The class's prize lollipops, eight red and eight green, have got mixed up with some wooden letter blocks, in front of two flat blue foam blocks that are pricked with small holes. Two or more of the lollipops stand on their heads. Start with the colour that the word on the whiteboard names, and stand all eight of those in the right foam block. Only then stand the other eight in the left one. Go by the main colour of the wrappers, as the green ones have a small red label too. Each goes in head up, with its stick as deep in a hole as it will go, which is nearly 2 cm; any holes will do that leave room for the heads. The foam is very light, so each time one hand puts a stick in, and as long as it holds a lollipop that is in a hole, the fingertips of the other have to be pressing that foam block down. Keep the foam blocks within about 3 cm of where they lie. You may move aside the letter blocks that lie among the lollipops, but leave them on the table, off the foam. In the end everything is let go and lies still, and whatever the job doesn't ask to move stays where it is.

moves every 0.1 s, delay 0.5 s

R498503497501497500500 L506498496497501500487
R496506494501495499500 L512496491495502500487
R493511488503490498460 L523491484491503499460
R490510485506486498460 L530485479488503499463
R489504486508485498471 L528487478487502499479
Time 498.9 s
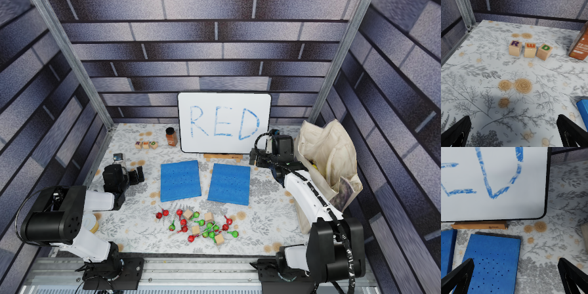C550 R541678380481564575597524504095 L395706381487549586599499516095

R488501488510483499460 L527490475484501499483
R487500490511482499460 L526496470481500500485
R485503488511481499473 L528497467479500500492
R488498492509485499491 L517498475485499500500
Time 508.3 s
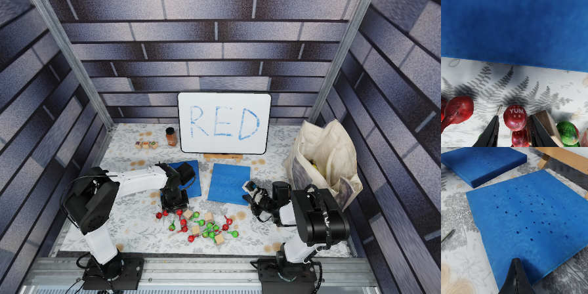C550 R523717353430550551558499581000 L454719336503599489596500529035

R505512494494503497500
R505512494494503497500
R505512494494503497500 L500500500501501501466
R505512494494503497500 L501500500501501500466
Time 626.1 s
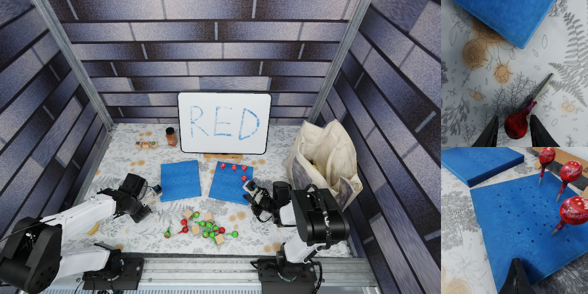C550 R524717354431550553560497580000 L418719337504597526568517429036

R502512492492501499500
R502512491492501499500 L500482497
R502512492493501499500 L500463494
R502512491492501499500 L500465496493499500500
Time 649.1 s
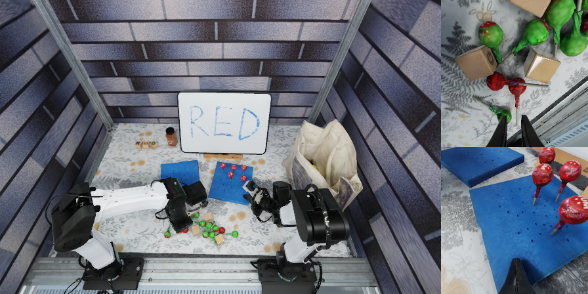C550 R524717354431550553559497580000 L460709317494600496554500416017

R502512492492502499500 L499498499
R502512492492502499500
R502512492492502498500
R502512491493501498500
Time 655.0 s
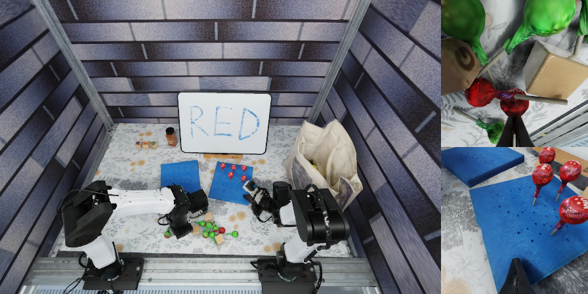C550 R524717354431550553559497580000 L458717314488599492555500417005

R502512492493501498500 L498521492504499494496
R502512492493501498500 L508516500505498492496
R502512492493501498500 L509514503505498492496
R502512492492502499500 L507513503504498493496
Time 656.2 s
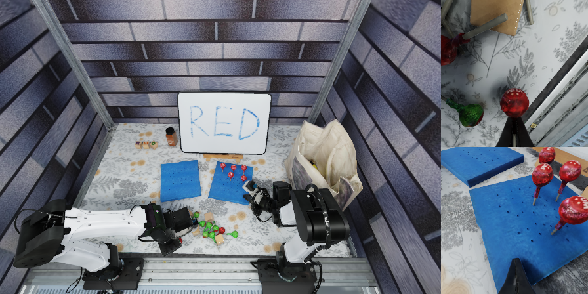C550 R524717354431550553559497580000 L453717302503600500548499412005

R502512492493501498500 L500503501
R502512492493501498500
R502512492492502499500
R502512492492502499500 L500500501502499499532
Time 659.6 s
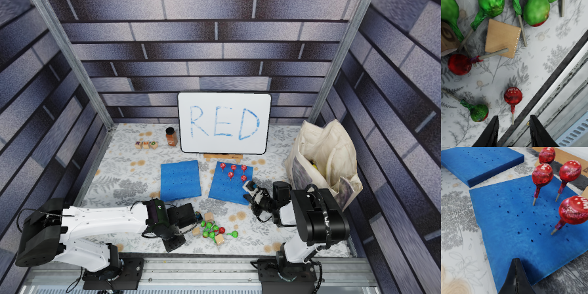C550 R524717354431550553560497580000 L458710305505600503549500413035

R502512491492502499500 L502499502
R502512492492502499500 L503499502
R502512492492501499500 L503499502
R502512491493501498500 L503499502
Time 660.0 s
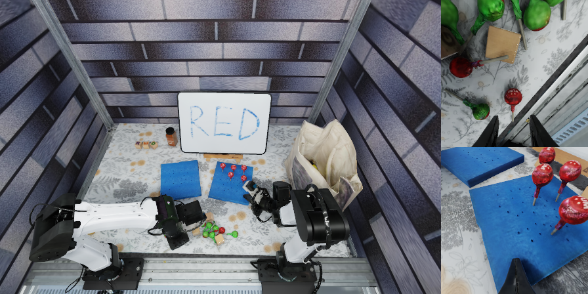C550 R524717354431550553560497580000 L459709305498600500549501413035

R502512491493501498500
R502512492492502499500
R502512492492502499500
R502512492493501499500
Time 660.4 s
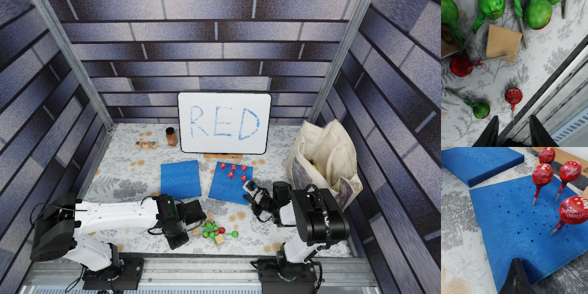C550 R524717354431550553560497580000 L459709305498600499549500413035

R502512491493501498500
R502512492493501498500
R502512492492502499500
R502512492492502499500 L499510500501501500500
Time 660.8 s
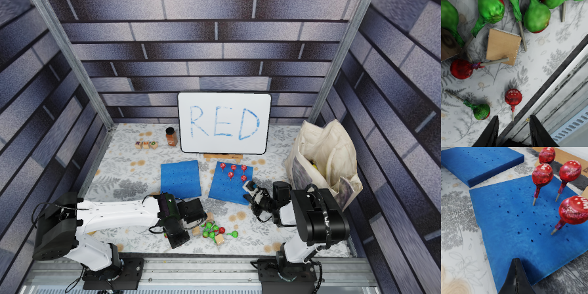C550 R524717354431550553560497580000 L460709306498600498549499413035

R502512492492501499500 L498518499
R502512492493501498500 L497520499500502500500
R502512492493501498500 L497521498
R502512492492502499500 L499519499
R502512492492502499500 L500518500
R502512492492501499500 L499517500
R502512492493501498500 L499515500
R502512491492501498500 L499513499
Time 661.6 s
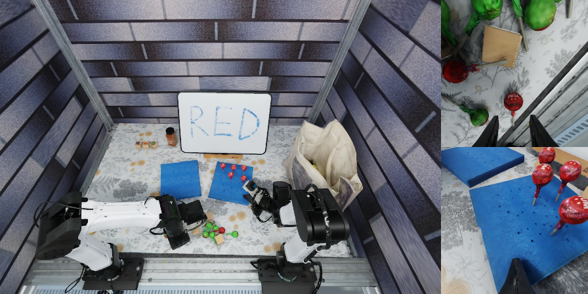C550 R524717354431550553560497580000 L459713305497600498548499412035

R502512492492502499500 L498513499
R502512491492502499500 L498514499
R502512491493501499500 L497512499
R502512491493501498500 L497509499
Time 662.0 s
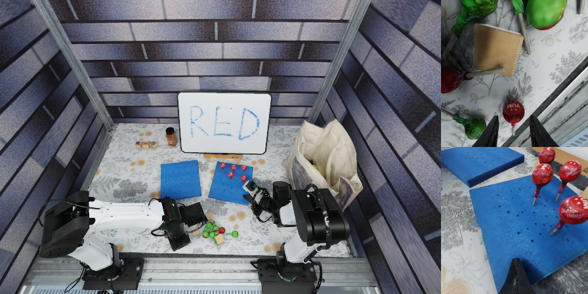C550 R524717354431550553560497580000 L459717305497600498547499412035

R502512491493501498500 L497506499
R502512492493502499500 L496505498
R502512492493502499500 L496505498
R502512492492502499500 L496504498
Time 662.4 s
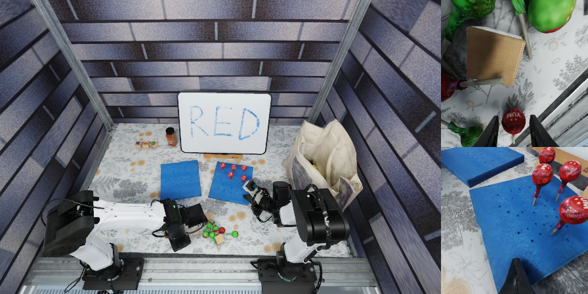C550 R524717354431550553560497580000 L459719306497600498547499412035

R502512491492501498500 L499502499
R502512492493501498500 L500501500501500500465
R502512491493501498500 L500500500501500500465
R502512492492502499500 L500500500500500500477
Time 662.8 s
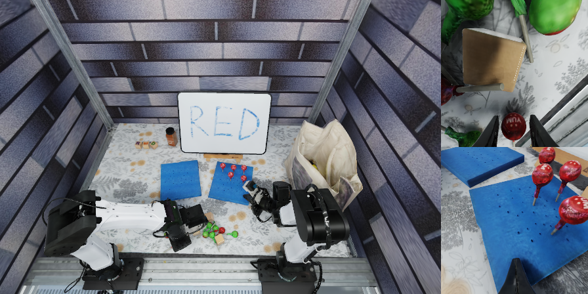C550 R524717354431550553560497580000 L459720306498600498547499412035

R502512491492502499500 L500500499500500500478
R502512492493501499500 L500500499500500500478
R502512492493501498500
R502512491493501498500
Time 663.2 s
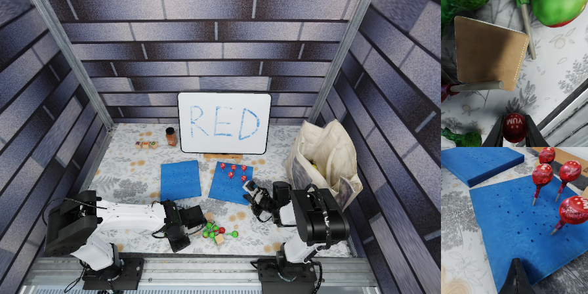C550 R524717354431550553560497580000 L459721305497600498547499412024

R502512492492502499500
R502512492492502499500
R502512491492501499500
R502512492493501498500
R502512492493501498500
R502512492492502499500
R502512492492502499500
R502512492493502499500
R502512491493501498500
R502512492493501498500
R502512492492501499500
R502512492492502499500 L500494500
R502512492493502499500 L500488500
R502512492492502499500 L501471501502500498490
R502512491493501498500 L503454502503499495490
R502512492493501498500 L507441504508498489490
R502512492493501498500 L507438506511497485490
R502512491492502499500 L504444506513496484490
R502512491492502499500 L504449509515495483490
R502512492492501499500 L507453513516494482490
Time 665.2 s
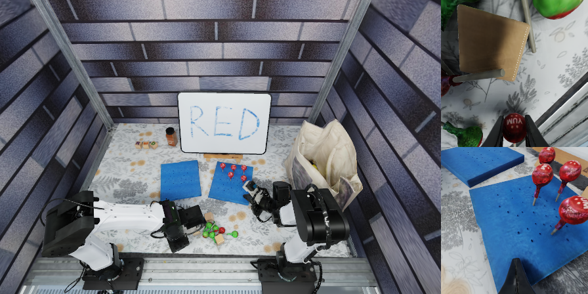C550 R524717354431550553560497580000 L458718305497600498547499412024

R502512491493501498500 L510454517517494480490
R502512492493501498500 L512456520518494479490
R502512491492501499500 L516457523518494478490
R502512491492502499500 L519460526518494477490
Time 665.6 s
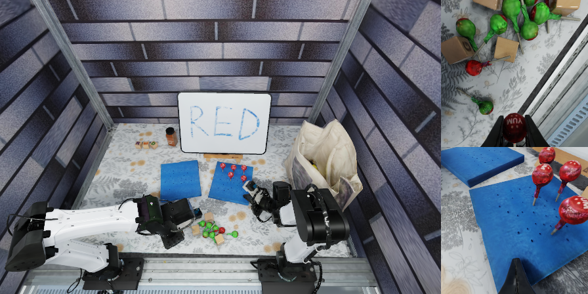C550 R524717354431550553560497580000 L459701306514599508549500413024

R502512491492502499500 L520462529519494476490
R502512492492501499500 L522464533519493475490
R502512491493501498500 L524462537520493474490
R502512491493501498500 L528462544521494473490
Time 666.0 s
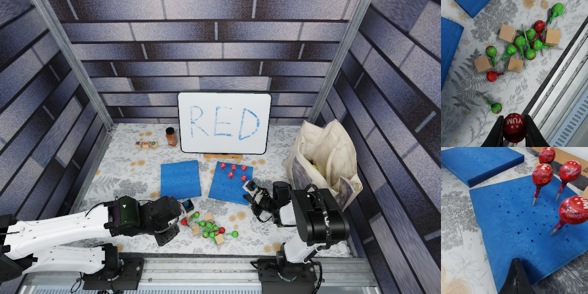C550 R524717354431550553560497580000 L460689309532592523553503415024

R502512491492502499500 L531461547522495473490
R502512491492502499500 L533464550522496473490
R502512492493502498500 L535464550521496473490
R502512492493501498500 L533467543519498477490
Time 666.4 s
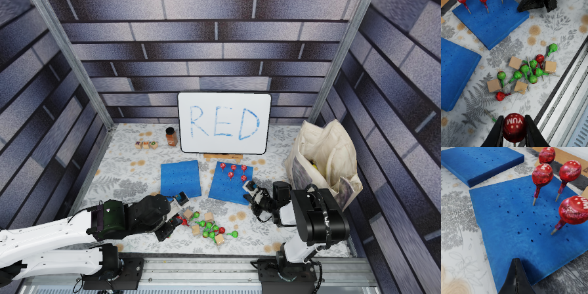C550 R524717354431550553560497580000 L464681315548579538558504418024

R502512491493501498500 L533469541518499478490
R502512492492502499500 L534469542518500478490
R502512492492502499500 L533472546518499477490
R502512492492501499500 L526471534515500481490
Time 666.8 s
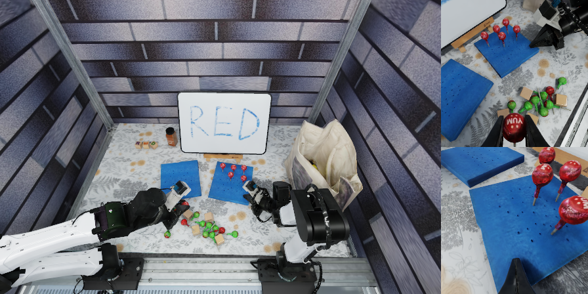C550 R524717354431550553560497580000 L469678327559562552564504423024

R502512491493501498500 L526471533515501482490
R502512492493501498500 L527470536515501482490
R502512491492501499500 L529478543515500482490
R502512491492502499500 L524478535513500485490
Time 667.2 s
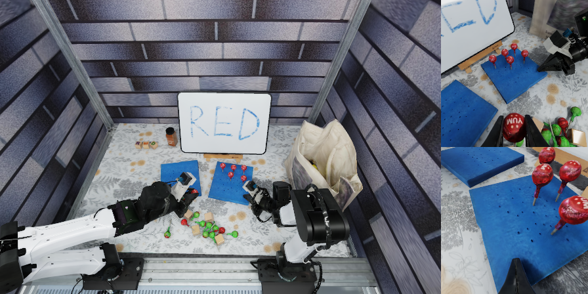C550 R524717354431550553560497580000 L476679339564548560567503426024

R502512491492502499500 L526472535514501484490
R502512491492501499500 L528467538515501483490
R502512491493501498500 L530472545515500484490
R502512492493501498500 L524474535513500486490
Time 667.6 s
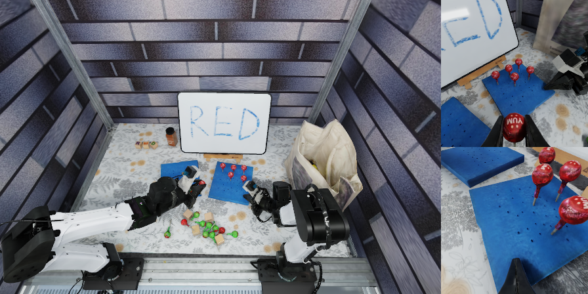C550 R524717354431550553560497580000 L482681349567538564569502427024

R502512492492501499500 L523478533513500487490
R502512491492502499500 L523481534513501488490
R502512491492502499500 L523486537512500489490
R502512491492501499500 L518494530510500491490
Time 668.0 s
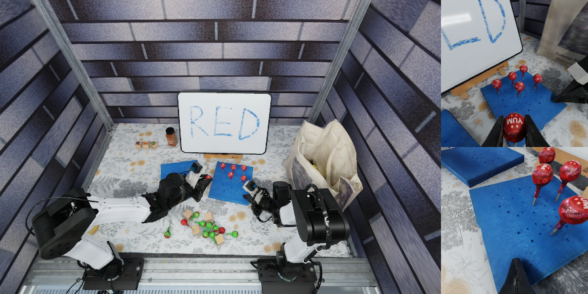C550 R524717354431550553560497580000 L488686358568532566570500428024

R502512492493501498500 L514493522510501491490
R502512491492501498500 L512488515510501491490
R502512491492501499500 L509487513510501492490
R502512492492502499500 L508486512509500492490
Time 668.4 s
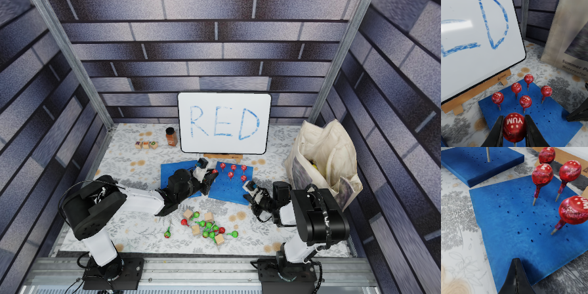C550 R524717354431550553560497580000 L493690367569526567570499429024

R502512492493502499500 L508487511509500493490
R502512491493502499500 L507487511508500494490
R502512492493501498500 L506486510508500494490
R502512492493501498500 L506485510508500494490
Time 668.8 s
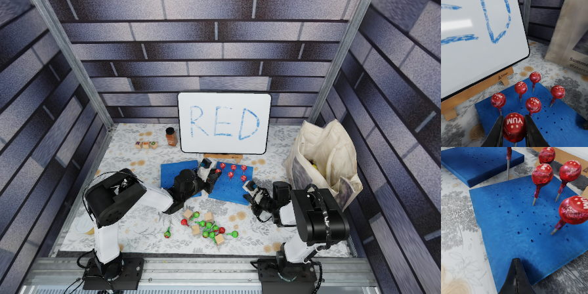C550 R524717354431550553560497580000 L496697371570524568570499429024

R502512492492501499500 L506487510508500494490
R502512491492502499500 L506488510508500494490
R502512492492501499500 L506487510507500494490
R502512491492501499500 L505485509507500494490
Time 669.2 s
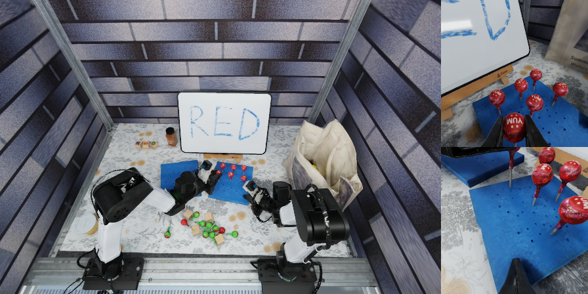C550 R524717354431550553560497580000 L497700372570523568570498428024

R502512492492501499500 L505485509507500495490
R502512492492501499500 L505485509507500495490
R502512491492501499500 L504485509506500496490
R501512491492501499500 L504486509506500496490
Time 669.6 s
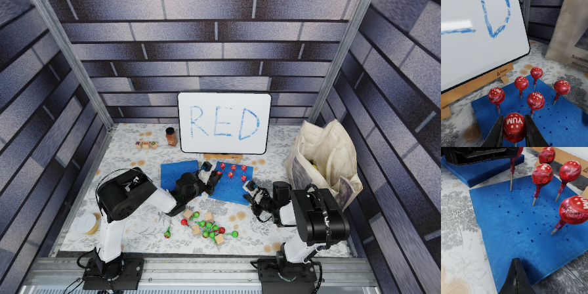C550 R524717354431550553560497580000 L497702372570522568570498428024

R501512491492501499500 L504486509506500496490
R502512491492501499500 L504485509506500496490
R502512491492501499500 L503487508506499496490
R501512491492501499500 L502489506504499497490
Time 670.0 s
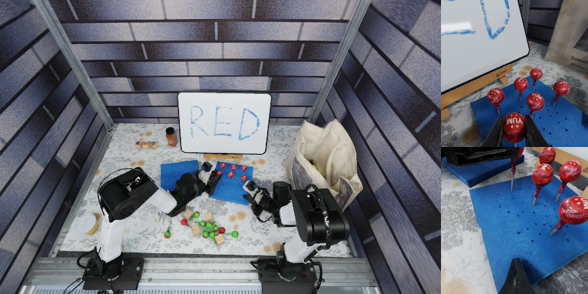C550 R524717354431550553560497580000 L497702372571520568569498428024

R501512491492501499500 L501494502
R501512491492501499500 L501498501
R501512491492501499500 L500500500
R502512491492501499500
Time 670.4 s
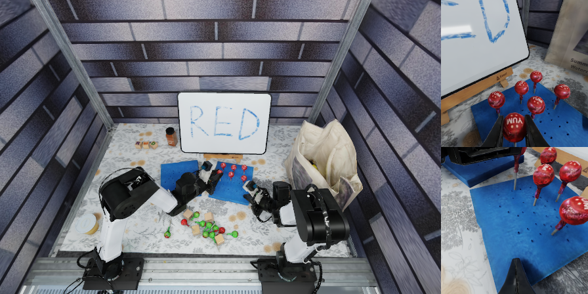C550 R524717354431550553560497580000 L498700373571518568569499428024

R502512491492501499500
R501512491492501499500
R501512491492501499500
R502512491492501499500 L500501500502501503490
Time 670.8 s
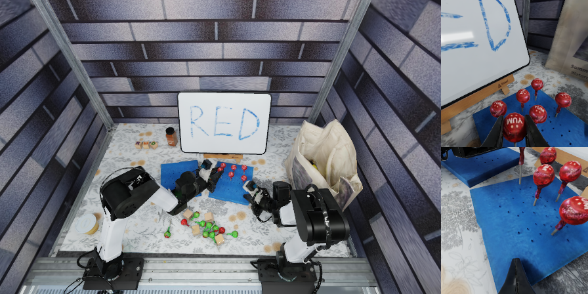C550 R524717354431550553560497580000 L498698374571514569569500428024

R502512491492501499500 L501501500505501506490
R501512491492501499500 L500505500504501507490
R501512491492501499500 L500508500501501506490
R502512491492501499500 L499513499498501506490
R502512491492501499500 L499516498496500506490
R502512491492501499500 L498516498495500506490
R501512491492501499500 L498515498495500505490
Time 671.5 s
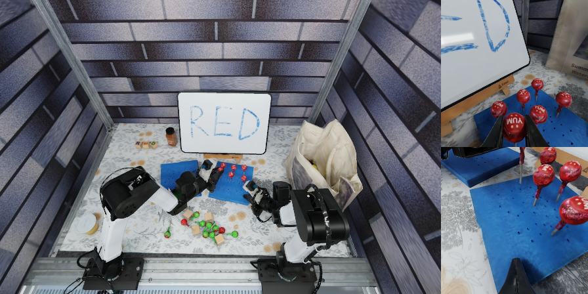C550 R524717354431550553560497580000 L498698374571514569569503428024

R501512491492501499500 L499512498496500504490
R501512491492501499500 L499510498497500504490
R502512491492501499500 L500509499497500503490
R502512491492501499500 L500510500498500503490
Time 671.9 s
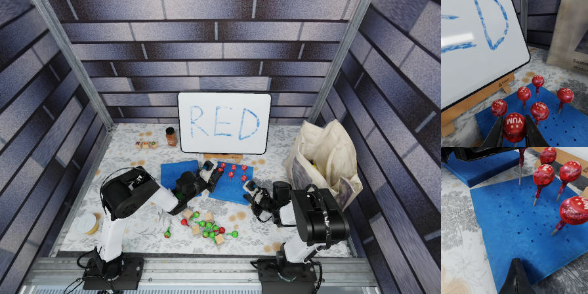C550 R524717354431550553560497580000 L498700374571516568569506427024

R501512491492501499500 L501510500
R501512491492501499500 L501512500
R502512491492501499500 L501514500498500502490
R502512491492501499500 L501516500
